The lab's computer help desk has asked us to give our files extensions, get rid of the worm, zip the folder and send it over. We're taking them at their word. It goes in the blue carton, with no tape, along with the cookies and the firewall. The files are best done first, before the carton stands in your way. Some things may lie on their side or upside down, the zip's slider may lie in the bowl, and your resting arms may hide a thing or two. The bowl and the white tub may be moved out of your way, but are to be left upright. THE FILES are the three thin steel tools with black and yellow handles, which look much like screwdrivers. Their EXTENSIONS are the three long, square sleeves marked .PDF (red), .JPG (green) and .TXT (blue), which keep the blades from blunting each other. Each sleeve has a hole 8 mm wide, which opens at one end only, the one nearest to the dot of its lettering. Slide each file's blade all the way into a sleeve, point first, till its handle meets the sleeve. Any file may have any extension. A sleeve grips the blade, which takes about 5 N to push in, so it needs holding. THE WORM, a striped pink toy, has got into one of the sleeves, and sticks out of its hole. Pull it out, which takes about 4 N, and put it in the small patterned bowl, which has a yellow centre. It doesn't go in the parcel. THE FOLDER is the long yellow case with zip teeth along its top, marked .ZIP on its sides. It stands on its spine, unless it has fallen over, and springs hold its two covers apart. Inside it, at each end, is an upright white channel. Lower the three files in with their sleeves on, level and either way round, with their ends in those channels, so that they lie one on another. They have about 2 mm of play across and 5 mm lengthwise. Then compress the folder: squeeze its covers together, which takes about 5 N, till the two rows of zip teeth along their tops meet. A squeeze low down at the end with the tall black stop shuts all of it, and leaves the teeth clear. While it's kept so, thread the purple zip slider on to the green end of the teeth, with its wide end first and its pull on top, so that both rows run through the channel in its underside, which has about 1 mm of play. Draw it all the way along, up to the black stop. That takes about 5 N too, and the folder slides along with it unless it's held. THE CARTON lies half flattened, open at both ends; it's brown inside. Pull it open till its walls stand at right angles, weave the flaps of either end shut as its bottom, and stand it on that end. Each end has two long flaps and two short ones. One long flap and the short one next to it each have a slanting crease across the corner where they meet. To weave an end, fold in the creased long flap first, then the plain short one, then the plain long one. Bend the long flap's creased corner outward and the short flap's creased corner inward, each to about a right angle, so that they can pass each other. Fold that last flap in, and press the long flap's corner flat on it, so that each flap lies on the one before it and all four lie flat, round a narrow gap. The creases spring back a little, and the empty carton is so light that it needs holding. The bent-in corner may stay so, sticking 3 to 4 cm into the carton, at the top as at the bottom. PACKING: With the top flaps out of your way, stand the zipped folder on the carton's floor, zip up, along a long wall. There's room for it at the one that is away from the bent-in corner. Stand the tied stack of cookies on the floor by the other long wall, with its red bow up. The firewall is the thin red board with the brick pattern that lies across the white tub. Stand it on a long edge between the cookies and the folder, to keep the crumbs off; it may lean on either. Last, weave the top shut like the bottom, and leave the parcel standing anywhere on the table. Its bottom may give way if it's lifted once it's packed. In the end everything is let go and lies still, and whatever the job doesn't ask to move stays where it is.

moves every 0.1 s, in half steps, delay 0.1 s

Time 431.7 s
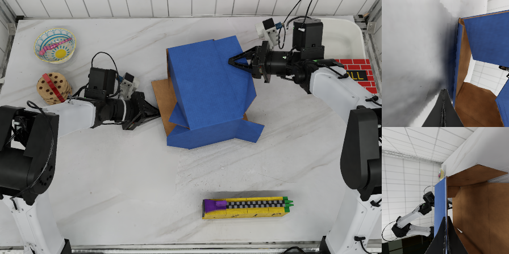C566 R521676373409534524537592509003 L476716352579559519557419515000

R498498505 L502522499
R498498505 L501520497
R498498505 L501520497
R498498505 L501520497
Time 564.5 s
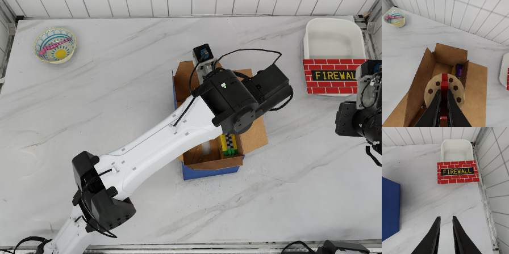C566 R581671335508580560600496493024 L506665338481576562593493537012

L477540492491498518490
L483542493497498515490
L489544497499498512490
L492544497503498510490
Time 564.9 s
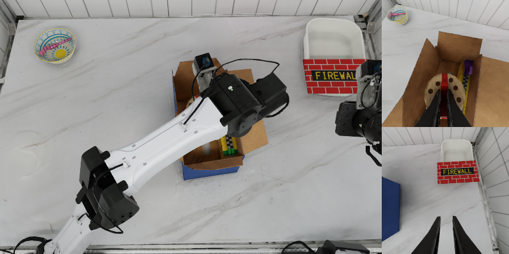C566 R581671335508580560600496493024 L504675337473578556593505538012

L494536501506498506490
L497534504508498503490
L497532504510500502490
L500528504512500501490
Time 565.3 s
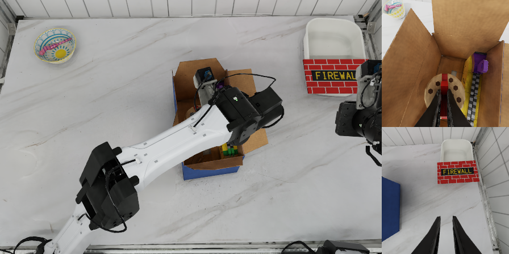C566 R581671335508580560600496493024 L503686337469579553592511537012

L500504504511498499490
L499492507512498498490
L494492506513500500490
L488494502510500502490
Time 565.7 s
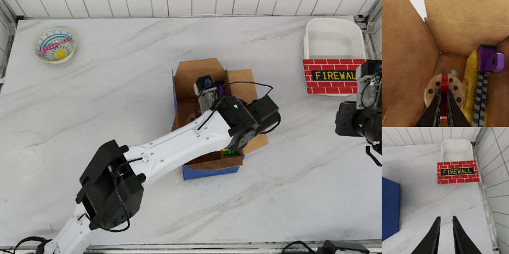C566 R581671335508580560600496493024 L503695337469579553592511537012

L483488502510498502490
L484476504512498498490
L482478505512498501490
L482484505510498502490
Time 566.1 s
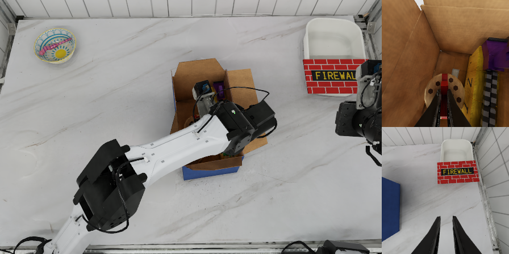C566 R581671335508580560600496493024 L502698336469578554592511537012

L482488505509498504490
L482494505509498504490
L483498507507498505490
L483502507506498506490
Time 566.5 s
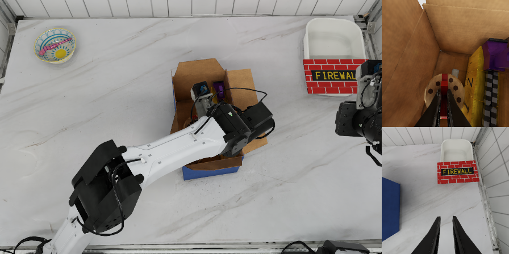C566 R581671335508580560600496493024 L502698336471578555592508537012

L483500507506498508490
L482502505505498509490
L482500505505498509490
L481500503505498509490
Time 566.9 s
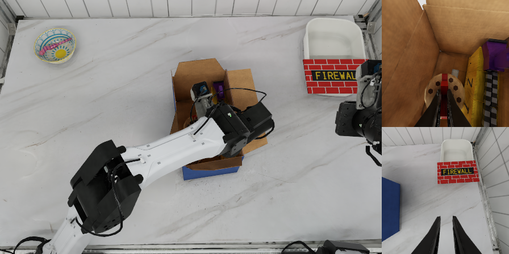C566 R581671335508580560600496493024 L502698336471578556593508537012

L481500503505498509490
L481500503504498507490
L481500503504498507490
L481500503504498507490
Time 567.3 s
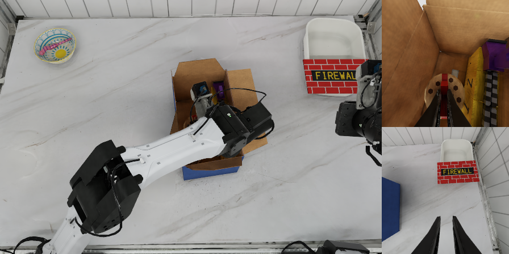C566 R581671335508580560600496493024 L502698336471578556593507537012

L481500503503498510490
L481500503503498510490
L481500503503498510490
L484500504503498510490
L484500504502498508490
L484500504502498508490
L484500504504498507490
L484500504504496507490
L481500503502496508490
L481500503503496510490
L484500504502496508490
L484500504504496507490
L484500504504496507490
L484500504504496507490
L484500504504496507490
L484500504504496507490
L484500504504498507490
L486500503502498508490
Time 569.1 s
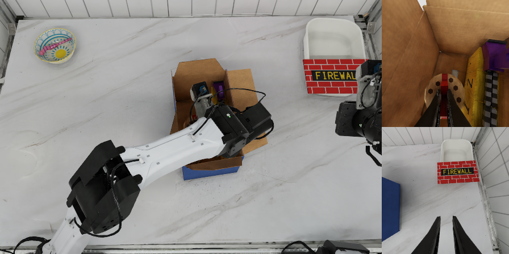C566 R581671335508580560600496493024 L502698336471577557593507537012

L488500502501498506490
L488500499501498506490
L488500499501498506490
L490500498501498506490
L490500498501498506490
L490500498501498506490
L490500498501500506490
L490502498
L490502498
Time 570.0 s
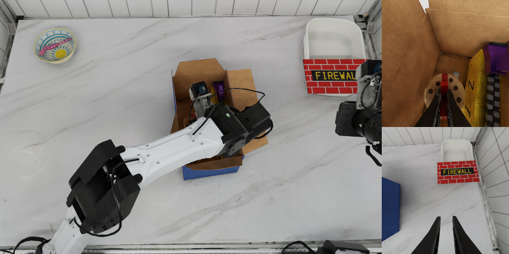C566 R581671335508580560600496493024 L501698337470576557592508538012

L492500497
L492502497
L492502497
R502504504504508503511 L492500497498498505514
R504508507507516505511 L492500497498498505514
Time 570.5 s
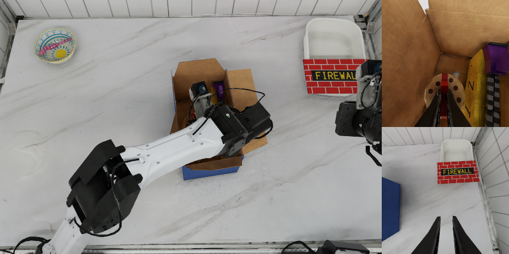C566 R581671335508580560600496492026 L501698337470576558592508538012

R509518518520538512506 L492500497498500505512
R516528526529556516500 L495498496
R523530535543574525500 L499496494
R531518547555586532500 L501496493
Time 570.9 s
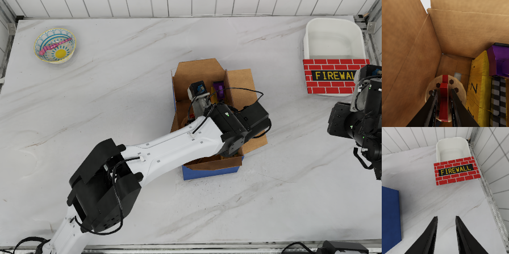C566 R580676337512577562597502478034 L500699338469576557592509538025

R536508551568590539500 L504482495
R540500554575592544500 L504468495502502499500
R540498554579590547500 L507450496
R539498552583586549500 L512434498502502495500
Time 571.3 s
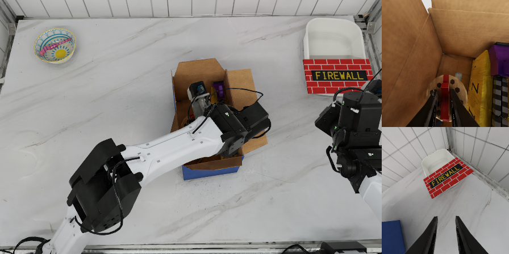C566 R582682344528565571580526446034 L499699337468576557592510538025

R539496547587580553500 L517412498502502495500
R539492543593576555500 L516402496
R537486539593570555500 L513400491
R532482535593564555500 L509408486
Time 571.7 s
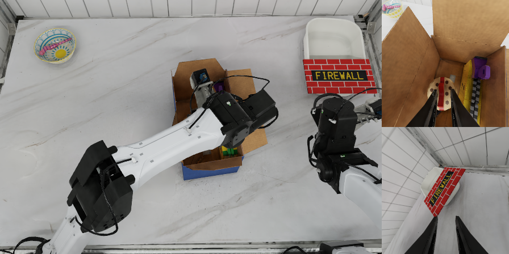C566 R587687352542549577547561436034 L503686340472576559592504539025

R530476527585556550500 L499422480495504507500
R528478519578548545500 L490430476493504508500
R525478509566538535500 L470414473498508505500
R522484502553530528500 L458394477503512501500
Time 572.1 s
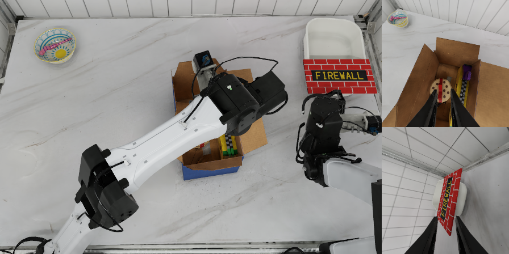C566 R590686358551534579519585451034 L504674340473575560592503539025

R518486495541524521500 L447374476505516497500
R514490493531520515500 L437340479511516492500
R512496489519514510500 L431336480514516488500
R511500490512510505500 L432348482514518488500
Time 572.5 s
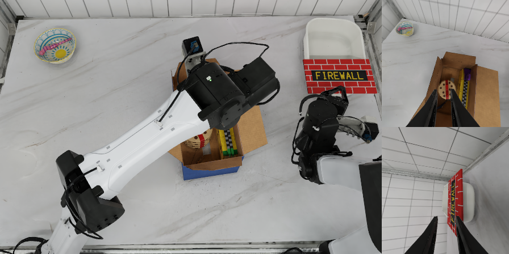C566 R592684359557523579502596471034 L497658339477574563594501534025

R510500488505508502500 L416376479503524496500
R510504488503506501500 L402400477492530506500
R508508489 L392434476485536510500
R508508489 L395456472482540509500
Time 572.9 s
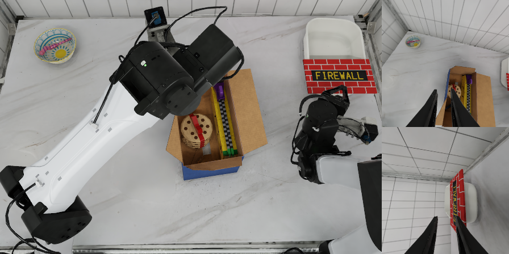C566 R593683359558521579500597474034 L481640339481572567596499528025

R508508489 L403478470484544504500
R508508489 L414480475490546494500
R508510489 L426494480494546489500
R508510489 L437498488501546486500
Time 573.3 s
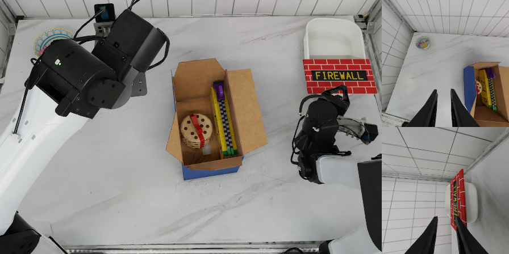C566 R593683359558521579499597475034 L458640336483578560598509516025

R508508489 L453514493506546486500
R508510489 L465526498508546485500
R508510489 L480540501510542485500
R508510489 L492548506514540484500
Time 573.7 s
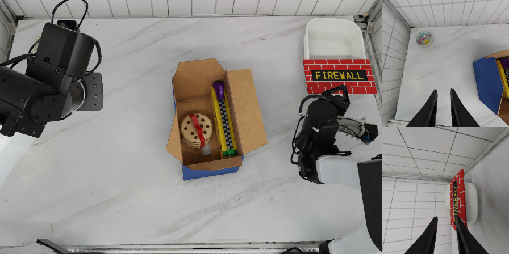C566 R593683359558521579499597475034 L441648333491582557600508504025

R508510489 L498556510516538483500
R507510487 L496556514518534483500
R508510489 L499540519521532484500
R506508490 L505528522524530485500
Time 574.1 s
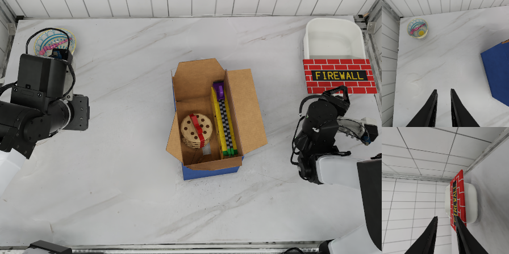C566 R593683359559521578499597475034 L433666331498585553600505495025

R505504493 L515502524525528487500
R503504494 L521488523525524487500
R503506494 L527470522523520488500
R503506494 L528462519521516489500
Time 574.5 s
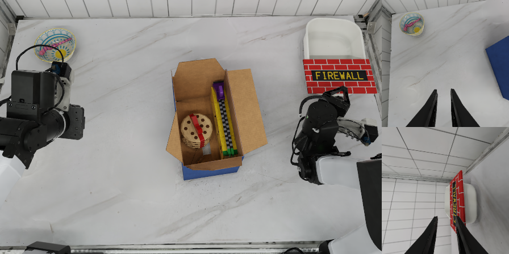C566 R593683358559521578499597475034 L430674332503584555599504489025

R503506494 L526460516519514490500
R503506494 L524462512518512491500
R503506494 L523464510516512492500
R503504494 L523466508515512490500
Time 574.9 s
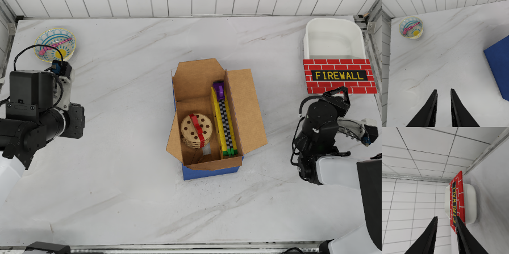C566 R593683358559521578499597475034 L430673333504582557599503487025

R503504496 L523466508515510490500
L524466508515510490500
L524466508515510490500
L524468508513510491500
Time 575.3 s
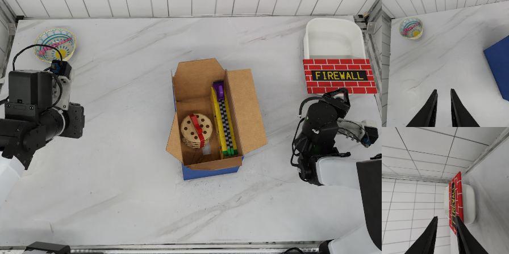C566 R593684358559521578500597474034 L430673334505582557599503487025

L524468508513510491500
L524468508513510491500
L524468508513510491500
L524468508513510491500
L522470507514510493500
L517476507511508494500
L510484506507504496500
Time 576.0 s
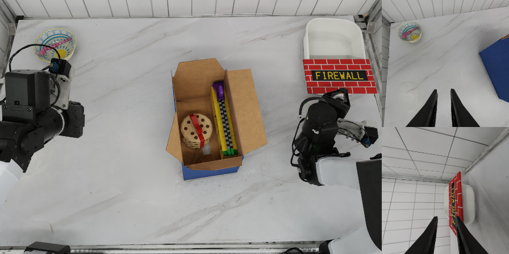C566 R593684358560521578500597474034 L431671334508580559599501485025

L506494503
L506494503
L505496502
L505496502
L505496502
L505496502
L505496502
L504496503
L504496503
L504496503
L505496502
R501508502 L505496502
R501518502 L504496503
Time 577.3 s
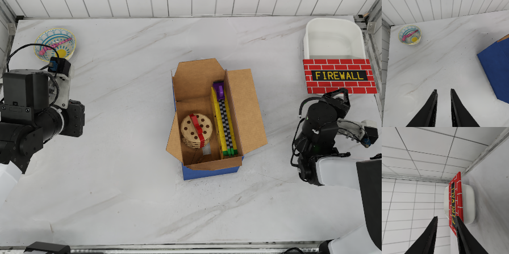C566 R593684358560521578500597474034 L432670334510579561599500484025

R500536504 L503496501
R501548506 L503496501
R504544512 L503496501
R508532516507500501500 L503496501
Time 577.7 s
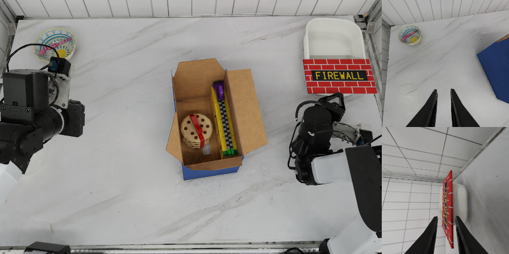C566 R593692358560523577500596471034 L432670334510579561599500484025

R515508524510500502500 L503496501
R520494533510500502500 L503496501
R518484543509498500500 L503496501
R515486542507496501500 L503496501
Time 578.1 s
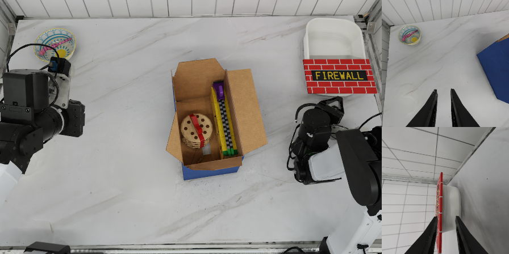C566 R596697360562523575499596472034 L432670334510578561599500484025

R508492532504494500500
R505496527502494499500
R505496527502494499500
R506494528502494499500
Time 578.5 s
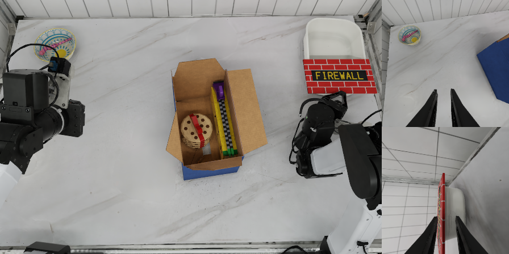C566 R599697363562522576498596474034 L432670334510578561599500484025

R507494526
R505494527
R505496527
R502494521
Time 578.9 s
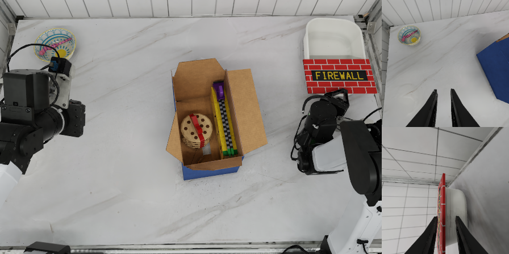C566 R600697365561522576498597474034 L432670334510578561599500483025

R500494518
R499494514
R499494514
R498494513
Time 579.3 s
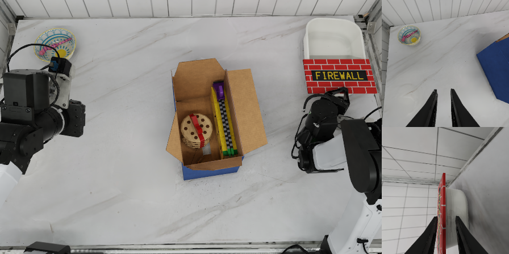C566 R601697366561522576498597474034 L432670334510578561599500483025

R498494513
R498496510
R498496510
R498496510
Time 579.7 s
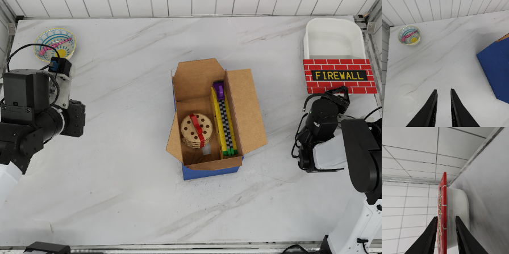C566 R601697366561521577499597474034 L432670334510578561599500483025

R499496507
R499498507
R499498507
R499498507
R499498507
R499498507
R499498507
R498498505
R499498503
R499500503
hold
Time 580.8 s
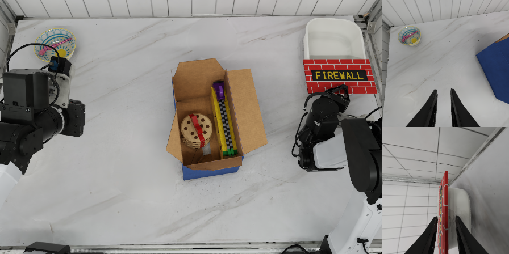C566 R600696367560521577499597474034 L432670335511578562599500483025

R501500502500500500465
R500500500500500500465
R500500500500500500487
R500512496493500499494
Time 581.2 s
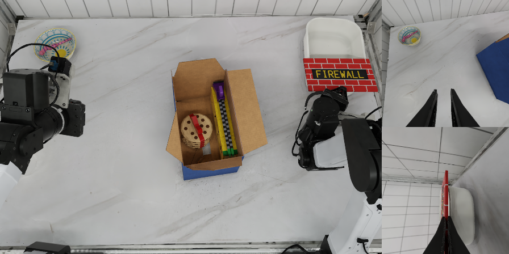C566 R600694368560519578499597477006 L432670335511578562599500483025

R500516496491500500495
R499518494491500500495
R499510494491500500495
R499502494491500500495
R501490493490500498495
R499478494490500498495
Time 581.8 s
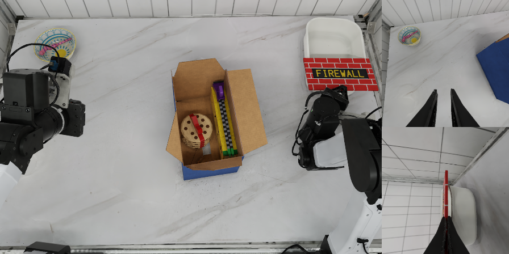C566 R600694368560518578499598478005 L432670335511578562599500483025

R499482494491500500495
R499492494491500500496
R500498496493500499496
R500500496
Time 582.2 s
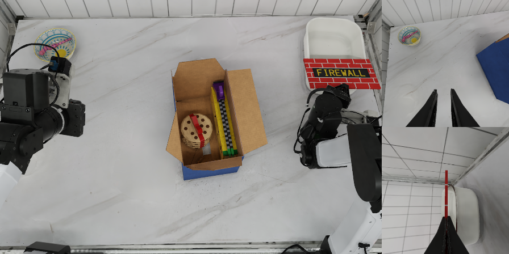C566 R600691368560519578499597476004 L432670335511578562599500483025

R500498496
R500500496
R500500496
R500500496
R500500496
R500500496
R500500496
R500502496
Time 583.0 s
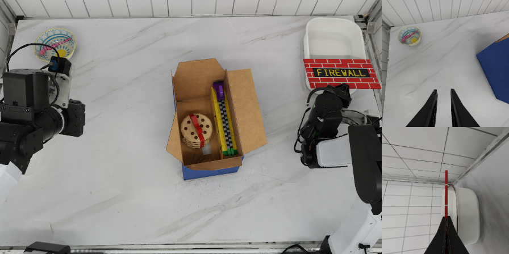C566 R600691368560520578499597475004 L432670335511578562599500483025

R500502496
R499504498
R499504498
R499504498
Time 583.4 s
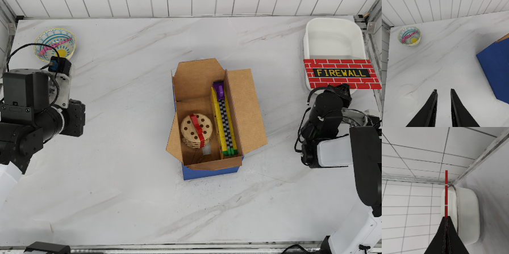C566 R600691368560521578499597475004 L432670335511578562599500483025

R499496498
R499486498
R499460498
R499436498
R488402499499496498496
